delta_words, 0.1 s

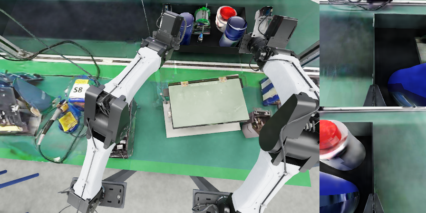R 336 550 430, 6 62 78, 100 0 -8, 3. L 8 548 457, 5 63 78, 100 0 -6, 3. Camera 626, -4 97 25, 100 4 0

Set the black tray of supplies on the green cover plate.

R right 7 up 17 near 25 tipaway 0 close 3 L right 10 up 26 near 19 tipaway 2 close 3
